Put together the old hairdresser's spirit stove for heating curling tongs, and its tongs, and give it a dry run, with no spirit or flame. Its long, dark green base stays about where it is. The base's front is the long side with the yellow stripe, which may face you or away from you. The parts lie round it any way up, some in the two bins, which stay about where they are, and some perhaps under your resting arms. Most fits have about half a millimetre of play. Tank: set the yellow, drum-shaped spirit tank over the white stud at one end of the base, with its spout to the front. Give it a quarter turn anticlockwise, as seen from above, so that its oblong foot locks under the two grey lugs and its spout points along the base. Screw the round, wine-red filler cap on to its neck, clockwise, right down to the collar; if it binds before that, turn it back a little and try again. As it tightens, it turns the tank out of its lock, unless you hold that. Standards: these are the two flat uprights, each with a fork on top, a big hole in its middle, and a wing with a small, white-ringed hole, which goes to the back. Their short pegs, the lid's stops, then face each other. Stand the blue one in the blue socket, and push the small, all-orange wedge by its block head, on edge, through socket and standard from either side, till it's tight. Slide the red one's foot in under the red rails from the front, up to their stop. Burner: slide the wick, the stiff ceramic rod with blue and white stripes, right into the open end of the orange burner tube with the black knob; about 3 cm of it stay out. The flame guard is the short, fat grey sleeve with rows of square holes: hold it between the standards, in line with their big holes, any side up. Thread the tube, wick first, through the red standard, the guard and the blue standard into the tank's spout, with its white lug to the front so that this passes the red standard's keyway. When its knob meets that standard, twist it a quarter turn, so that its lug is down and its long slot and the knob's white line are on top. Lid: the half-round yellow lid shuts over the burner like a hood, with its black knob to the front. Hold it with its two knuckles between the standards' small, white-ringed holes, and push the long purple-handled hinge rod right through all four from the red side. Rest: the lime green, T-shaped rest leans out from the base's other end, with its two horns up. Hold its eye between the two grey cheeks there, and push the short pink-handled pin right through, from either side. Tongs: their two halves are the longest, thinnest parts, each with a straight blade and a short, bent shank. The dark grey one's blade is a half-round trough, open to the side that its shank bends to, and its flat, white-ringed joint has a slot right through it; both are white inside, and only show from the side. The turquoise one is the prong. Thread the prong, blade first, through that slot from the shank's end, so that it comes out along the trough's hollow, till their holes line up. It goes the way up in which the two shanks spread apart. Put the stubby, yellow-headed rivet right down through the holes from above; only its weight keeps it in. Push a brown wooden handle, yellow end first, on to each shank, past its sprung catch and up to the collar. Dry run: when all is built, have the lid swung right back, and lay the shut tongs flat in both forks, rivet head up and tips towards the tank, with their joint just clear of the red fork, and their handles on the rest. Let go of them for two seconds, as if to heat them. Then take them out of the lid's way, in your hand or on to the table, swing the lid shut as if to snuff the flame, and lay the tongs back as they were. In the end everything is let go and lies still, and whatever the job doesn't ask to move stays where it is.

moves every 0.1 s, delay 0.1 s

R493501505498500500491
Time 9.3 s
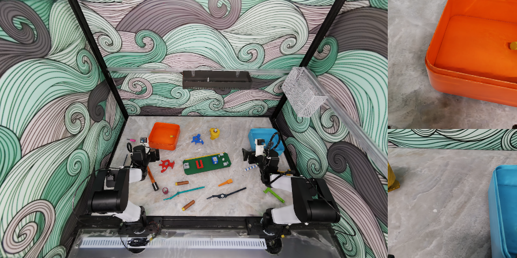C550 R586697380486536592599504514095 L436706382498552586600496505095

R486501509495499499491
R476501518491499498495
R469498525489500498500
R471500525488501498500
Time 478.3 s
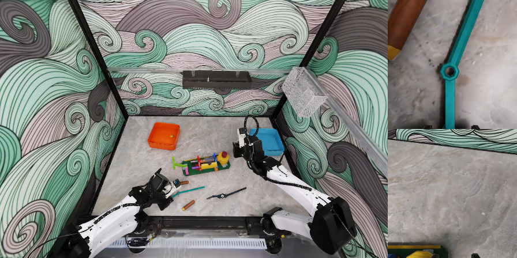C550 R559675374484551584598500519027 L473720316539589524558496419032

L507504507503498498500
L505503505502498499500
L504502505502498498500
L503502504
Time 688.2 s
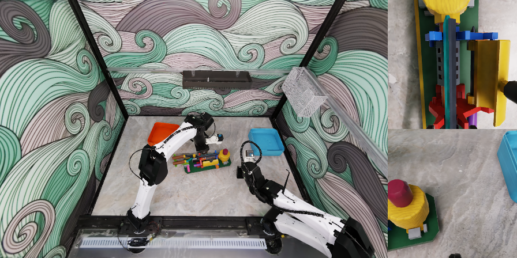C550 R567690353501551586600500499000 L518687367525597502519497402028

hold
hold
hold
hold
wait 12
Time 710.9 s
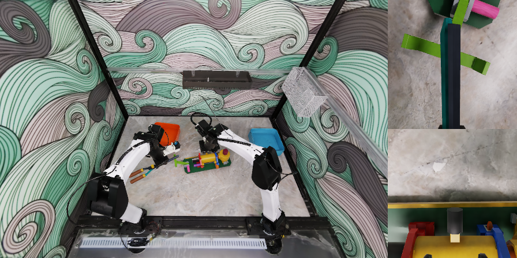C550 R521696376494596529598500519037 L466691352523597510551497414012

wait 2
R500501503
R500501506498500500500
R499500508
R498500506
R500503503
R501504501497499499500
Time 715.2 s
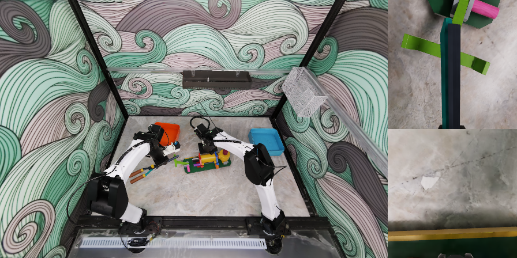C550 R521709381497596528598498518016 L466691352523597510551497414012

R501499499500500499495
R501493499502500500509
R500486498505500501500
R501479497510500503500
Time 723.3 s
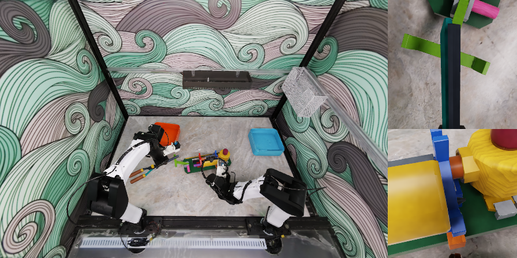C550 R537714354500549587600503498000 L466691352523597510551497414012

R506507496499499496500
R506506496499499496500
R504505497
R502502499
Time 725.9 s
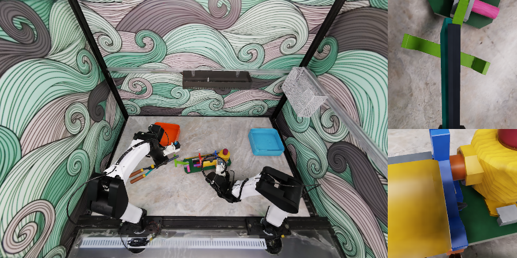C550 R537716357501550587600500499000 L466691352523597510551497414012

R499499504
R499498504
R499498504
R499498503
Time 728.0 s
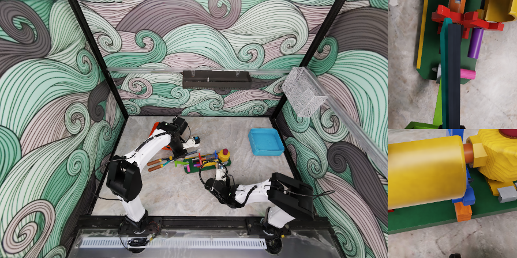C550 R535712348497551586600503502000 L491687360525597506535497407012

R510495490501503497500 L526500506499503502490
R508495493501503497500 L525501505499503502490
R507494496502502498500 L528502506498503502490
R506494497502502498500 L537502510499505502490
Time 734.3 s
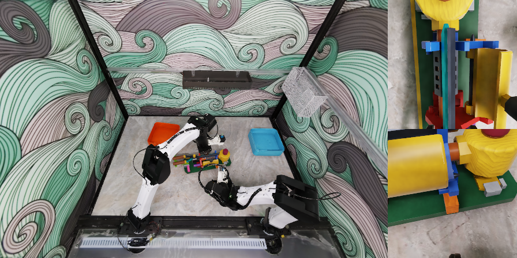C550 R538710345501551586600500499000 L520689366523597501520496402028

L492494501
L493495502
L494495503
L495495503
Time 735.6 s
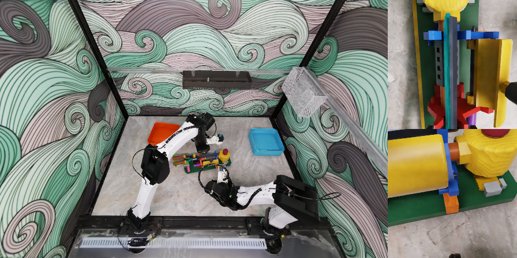C550 R538710345501551586600500499000 L518688367523597501520496402028

hold
L500502499
L501502500
L501502500
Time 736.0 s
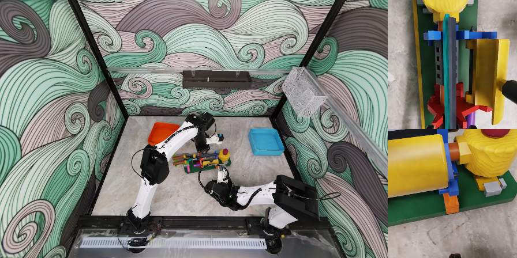C550 R538710345501551586600500499000 L518687366523597501520496402028

hold
hold
hold
hold
hold
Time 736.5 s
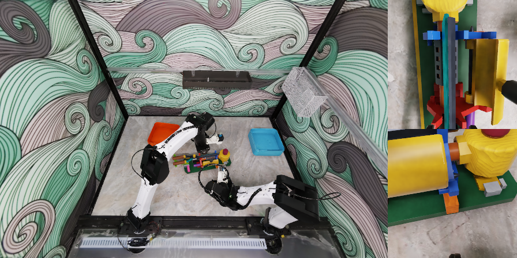C550 R538710345501551586600500499000 L518687366523597501520496402028

hold
hold
hold
hold
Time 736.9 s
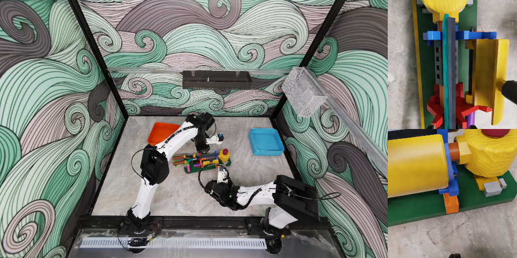C550 R538710345501551586600500499000 L518687366523597501520496402028

hold
hold
hold
hold
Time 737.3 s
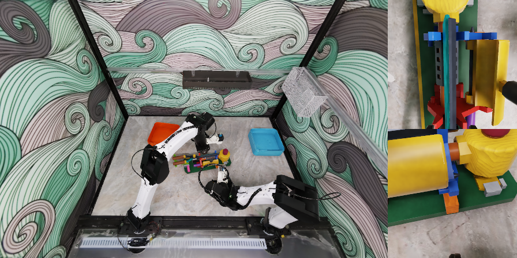C550 R538710345501551586600500499000 L518687367524597501520496402028

hold
hold
hold
hold
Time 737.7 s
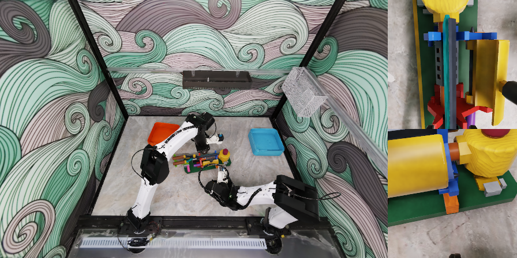C550 R538710345501551586600500499000 L518687367524597501520496402029

hold
hold
hold
hold
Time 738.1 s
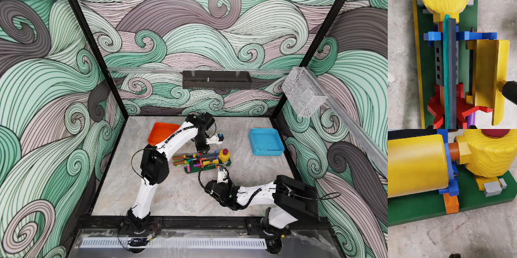C550 R538710345501551586600500499000 L518687367523597501520496402029

hold
L501504499499499501500
L502507497
L503512497
L504517498500499500500
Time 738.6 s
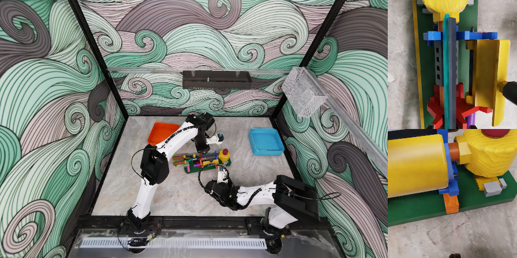C550 R538710345501551586600500499000 L518688366523597500520496402029

L505517500
L507515501502499498500
L509513502502499498500
L510514502
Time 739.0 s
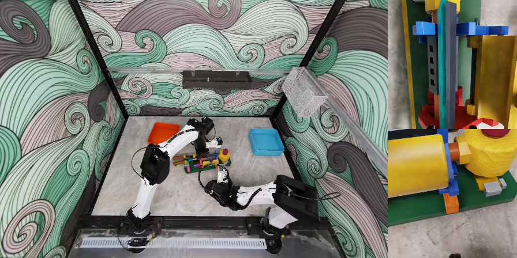C550 R538710345501551586600500499000 L517696366521598498521494402029

L510512502
L508513501
L508511501
L508511501
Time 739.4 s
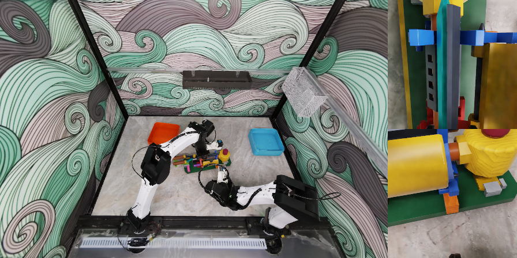C550 R538710345501551586600500499000 L519701366522597499522494403029

L507508500
L506507500
L504499502501500499500
L502491504502501499500
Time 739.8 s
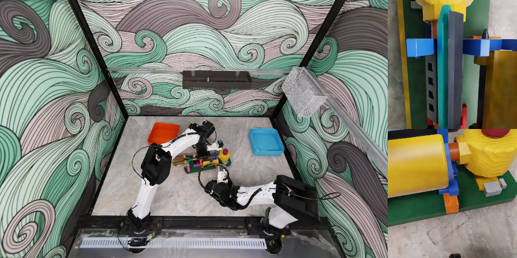C550 R538710345501551586600500499000 L520702366523597500522495402029

L502491503
L502491503
L502493501
L501494501
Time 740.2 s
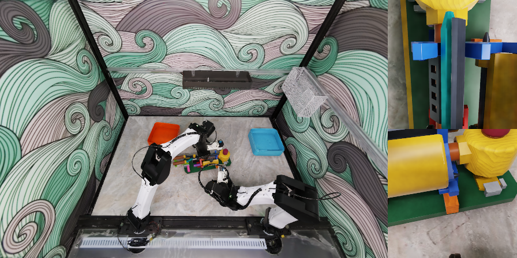C550 R538710345501551586600500499000 L520702367524597501521496402029

L501494501
L501494501
L502495500
L501497500
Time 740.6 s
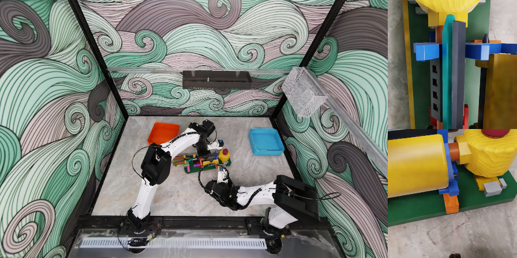C550 R538710345501551586600500499000 L520701367524597502521496402029

hold
hold
hold
hold
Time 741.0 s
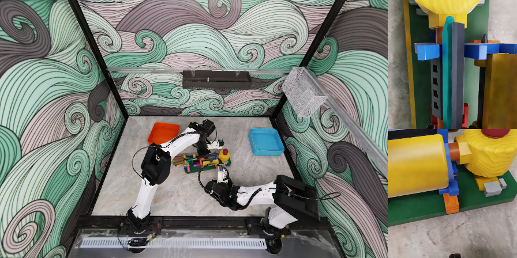C550 R538710345501551586600500499000 L520700367524597502521496402029

L500501500500500500472
L500500501501500500472
L500501501501500500489
L500501501500500500490
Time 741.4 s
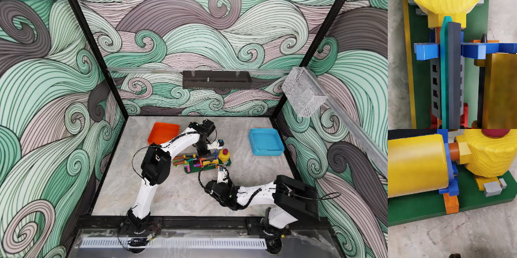C550 R538710345501551586600500499000 L520700367524597501521496402011

L500501500500500500490
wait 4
R498493500501498500538 L500497501
R495485500502496500538 L499493501
R490472500503493500521 L494487500500499500490
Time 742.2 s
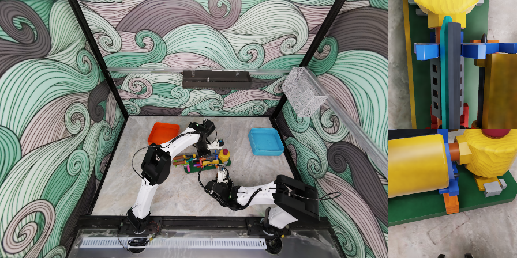C550 R538710345500551586600500500027 L520700367524597502521496402012

R486461501504491500500 L489481498500498500490
R484461501504491499500 L487478497
R483461500504489498500 L476474493501496500490
R484464498503488496500 L465469491502493499490
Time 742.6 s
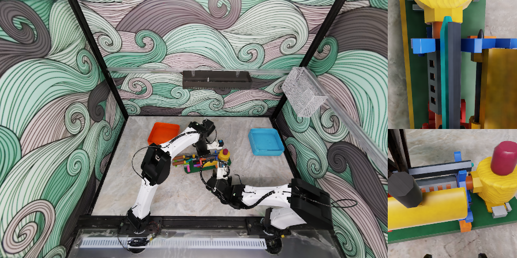C550 R534698347493546589600503506037 L519699366523597500521495402012

R485467498503489496500 L460469490502493499490
R487472498503490497500 L457473491502492499490
R489479498502492498500 L455482490501492500490
R491485497501493498500 L454489488500492500490
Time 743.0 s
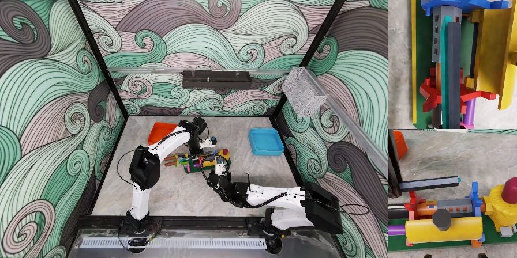C550 R530688347486542590599501515037 L508692363524597503527496404012

R493489498500495499500 L455489488501492500490
R494491498500496500500 L456488490503492499490
R495494498 L458488491504492498490
R496495498 L457491491503492499490
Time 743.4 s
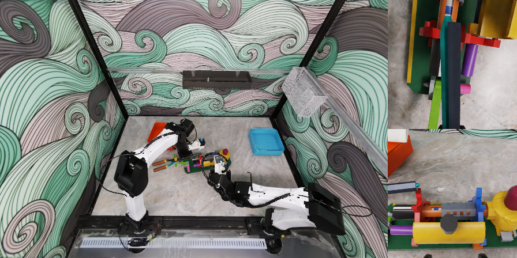C550 R529686347484543589598498518037 L493691359522597503536495407012

R496495498 L457493491503493499490
R496495499 L459495491503493499490
R496495499 L472496493502496499490
R497496499 L477497494502497499490
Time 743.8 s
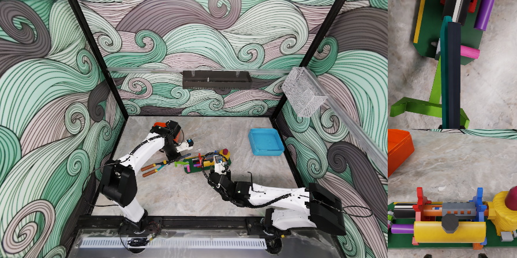C550 R528686346483543589598498519037 L480690355522597506544495410012

R498498499 L479498495502498499490
L477500493501497499490
L479498493501497499490
L484497495502498499490
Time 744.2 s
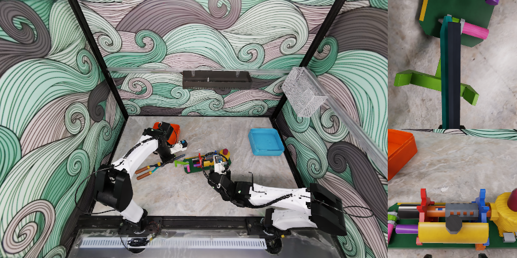C550 R528685346482543589598499520037 L473691354522597507547496412012

L488498495
L490498496501499499490
L490498497501498499490
L490498497
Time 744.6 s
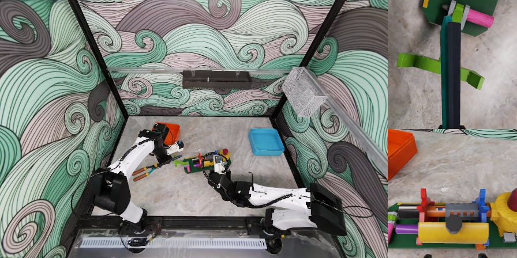C550 R528685346482543589598499520037 L469691353521597508549496413012

L490499496
L491499496501499498490
L494498497
L496497497
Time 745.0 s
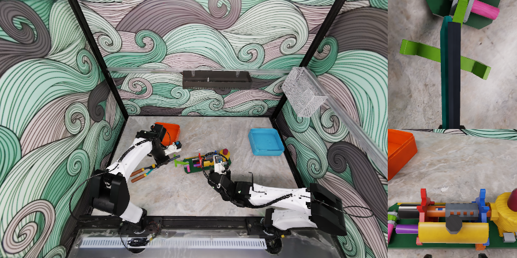C550 R528685346482543589598499520037 L466692352521597508550496414012

L499497498
L500497498
L500497498
L500497498
L499497498
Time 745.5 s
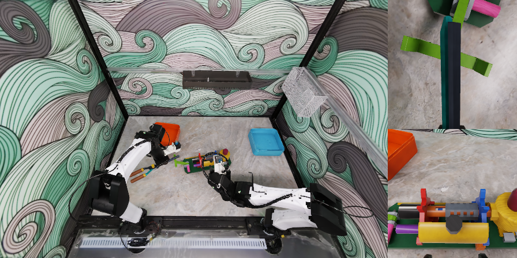C550 R528685346482543589598499520037 L466692352521597509550497414012

L500498499
hold
hold
hold
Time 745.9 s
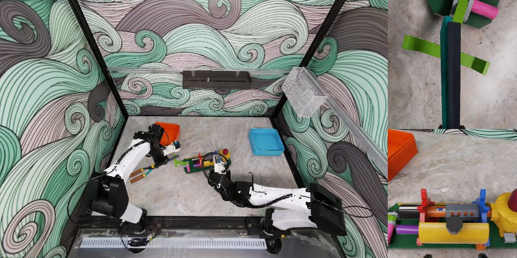C550 R528685346482542589598499520037 L466691352523597509550497414012

hold
R500502502
R500503504500501500500
R499506508
R499509512
R497514520500501498500
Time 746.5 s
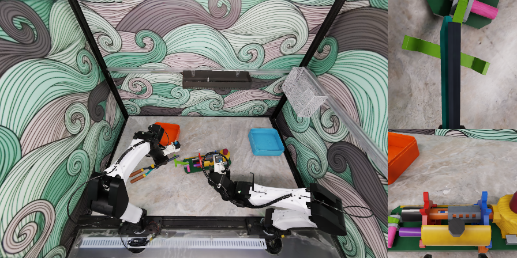C550 R527684347481541589598501520037 L466691352523597509550496414012

R497518526
R495517526
R494514522
R494508516
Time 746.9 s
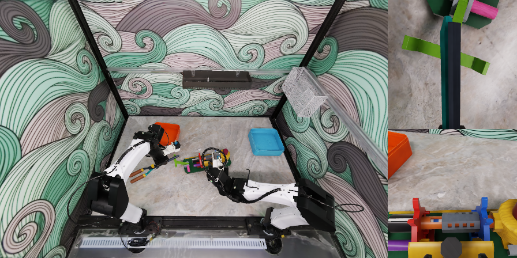C550 R527689353484542589598499518037 L466691352523597509550496414012

R494505512
R495504509500499500495
R496503506500500500495
R498503505500500500495
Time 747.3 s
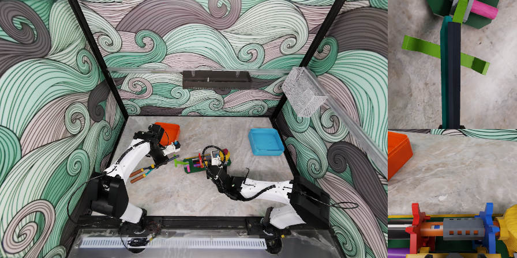C550 R526690356483542589598500519035 L466691352523597509550496414012

R499502505500500500495
R499503505499500499495
R499504504499500499495
R499503503499500499495
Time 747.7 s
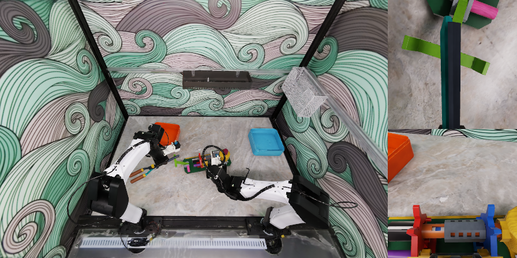C550 R526690357483541589598500519028 L466691352523597509550496414012

R500503502499500499495
R500501501500500500495
R500500501500500500495
R500500500500500500495
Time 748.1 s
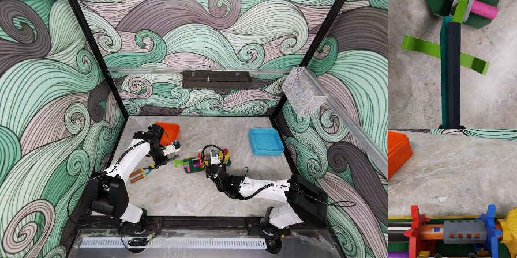C550 R525690357483542589598500519021 L466691352523597509550496414012

R500500500500500500495
R500500500500500500495
R500500500500500500495
R500500500500500500495
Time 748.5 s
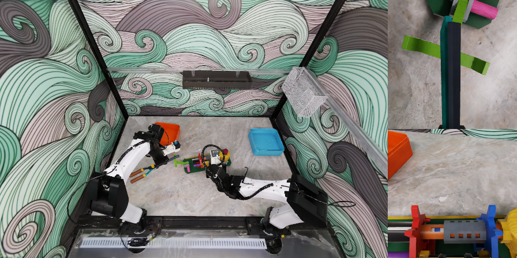C550 R525690357483542589598500519016 L466691352523597509550496414012

R500500500500500500495
R500501502498501500509
R501503504495501500500
R500503509491501499500
